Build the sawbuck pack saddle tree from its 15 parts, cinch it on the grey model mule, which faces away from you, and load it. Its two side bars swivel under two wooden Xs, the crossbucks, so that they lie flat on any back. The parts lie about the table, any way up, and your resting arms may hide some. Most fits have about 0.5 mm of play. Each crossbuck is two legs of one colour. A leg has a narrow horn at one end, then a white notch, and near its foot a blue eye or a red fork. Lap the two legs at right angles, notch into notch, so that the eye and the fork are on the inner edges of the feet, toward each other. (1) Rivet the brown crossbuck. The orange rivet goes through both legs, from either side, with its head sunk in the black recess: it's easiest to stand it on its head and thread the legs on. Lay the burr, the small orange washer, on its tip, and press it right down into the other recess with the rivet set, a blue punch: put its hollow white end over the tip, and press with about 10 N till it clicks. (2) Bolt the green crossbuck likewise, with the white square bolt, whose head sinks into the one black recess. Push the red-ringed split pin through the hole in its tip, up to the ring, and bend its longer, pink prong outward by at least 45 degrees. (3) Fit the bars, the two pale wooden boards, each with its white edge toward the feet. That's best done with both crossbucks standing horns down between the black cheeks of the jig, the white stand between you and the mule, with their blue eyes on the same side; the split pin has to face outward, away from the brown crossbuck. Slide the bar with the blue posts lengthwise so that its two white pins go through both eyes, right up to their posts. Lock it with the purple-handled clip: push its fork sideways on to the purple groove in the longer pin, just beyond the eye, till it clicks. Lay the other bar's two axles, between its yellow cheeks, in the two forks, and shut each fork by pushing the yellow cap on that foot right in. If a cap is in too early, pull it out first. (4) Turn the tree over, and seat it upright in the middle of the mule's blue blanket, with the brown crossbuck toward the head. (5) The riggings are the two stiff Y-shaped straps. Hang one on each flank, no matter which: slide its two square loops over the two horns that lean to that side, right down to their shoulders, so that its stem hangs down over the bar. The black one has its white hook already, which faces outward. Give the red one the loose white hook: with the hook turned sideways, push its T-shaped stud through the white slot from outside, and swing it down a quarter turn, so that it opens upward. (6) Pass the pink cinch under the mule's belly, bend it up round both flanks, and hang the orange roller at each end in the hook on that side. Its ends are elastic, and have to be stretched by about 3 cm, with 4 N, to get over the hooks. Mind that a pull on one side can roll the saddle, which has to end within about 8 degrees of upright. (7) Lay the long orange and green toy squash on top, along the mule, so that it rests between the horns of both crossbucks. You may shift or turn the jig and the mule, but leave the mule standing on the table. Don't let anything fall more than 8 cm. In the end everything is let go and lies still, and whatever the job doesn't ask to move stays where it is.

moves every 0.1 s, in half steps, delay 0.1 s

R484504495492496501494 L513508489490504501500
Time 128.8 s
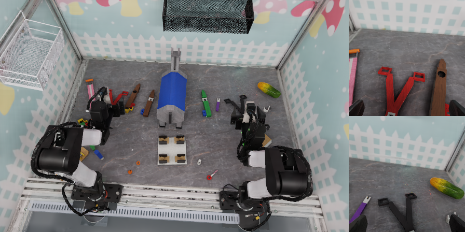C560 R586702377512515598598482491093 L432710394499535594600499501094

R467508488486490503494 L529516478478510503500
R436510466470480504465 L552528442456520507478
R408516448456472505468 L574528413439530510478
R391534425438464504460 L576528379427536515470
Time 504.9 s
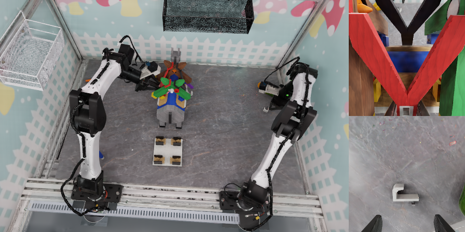C560 R628723393488599508549499587059 L490688395585551492490502401021

R496504500
R498504500
R498504500
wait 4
R498514500
R496528500500498500500
R496538500
R500534506
R505522512506498496500
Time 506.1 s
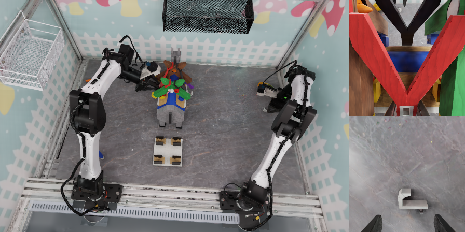C560 R627728391486599505549503587059 L490688395585551492490502401021

R505518514506498496500
R505518510506498498500
R505512508
R502514506
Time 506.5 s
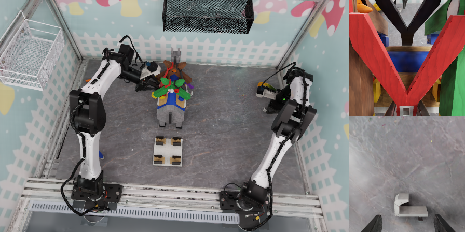C560 R627731392486599506549502587059 L490688395585551492490502401021

R503514508
R503516508
R505512508
R503506508
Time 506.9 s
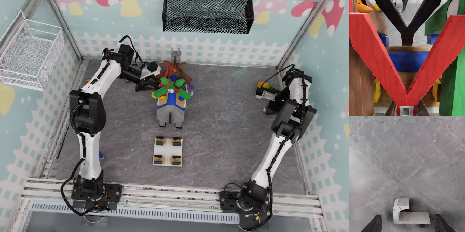C560 R627733392486599506549501587059 L490688395585551492490502401021

R502504506
R502504504
R502506502
R500504504
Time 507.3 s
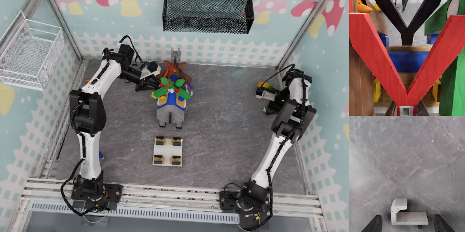C560 R627733393486599507549501587059 L490688395585551492490502401021

R500504502
hold
hold
hold
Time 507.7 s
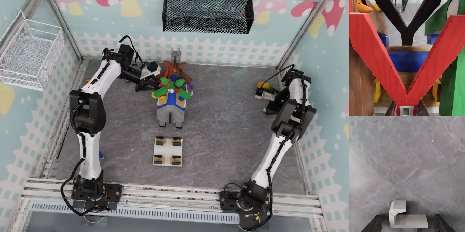C560 R627734393487599507548500588059 L490688395585551492490502401021

hold
hold
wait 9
R500498500500500500460
R500498500500500500460
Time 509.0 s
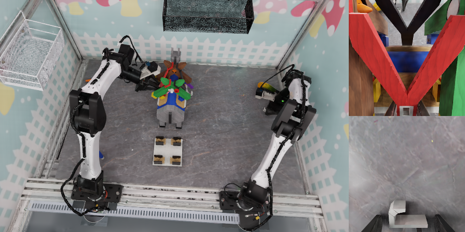C560 R627734393487599508548500588050 L490688395585551492490502401021

R500500500500500500460
R500500500500500500464
R500500500500500500464
R500500500500500500464
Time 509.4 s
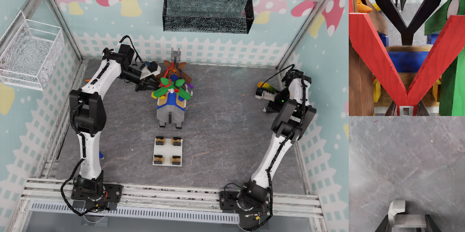C560 R627734393487599508548500588037 L490688395585551492490502401021

R500486500 L500500500500498500514
R500472500 L500500500500498500512
R490436505508500499490 L492494501500498500511
R481402513518500499490 L486474503
R453374517540500499490 L468456504504502494500
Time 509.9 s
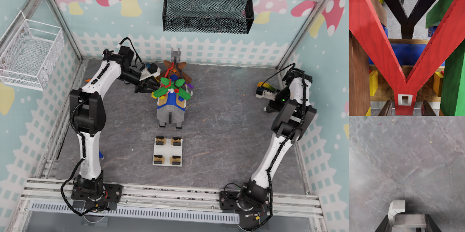C560 R627730393487599509548498588037 L489691395584553492491499400032

R427362517558498502490 L452442505506502494500
R398372507575496507490 L442424500508502497500
R393376515589494506490 L441418486508500499500
R390396507593490508490 L453394463513486509500
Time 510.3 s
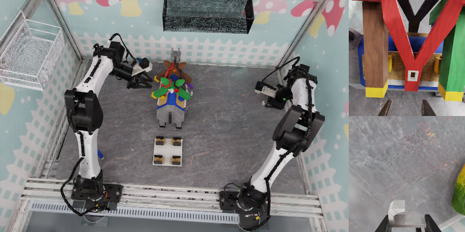C560 R614710388485594531546479586037 L480686398584554496494502400032

R390404503595486508490 L464374444519474517500
R383416514589480510490 L473338424529456520500
R373422523583474510490 L477308423543440517500
R359426544575468513490 L509342423527432512500
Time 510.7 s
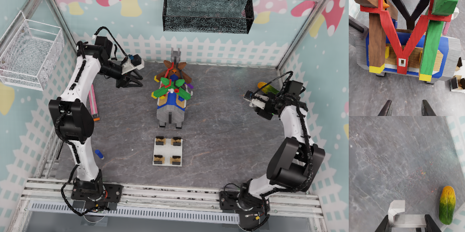C560 R594699379477575562541449576037 L471672390576564510509506401032

R349432548565464516490 L541388429506428504500
R344430541559462518490 L582454432474426498500
R345428526555464520490 L600496431452422495500
R348426500554464522490 L607506423451418489500
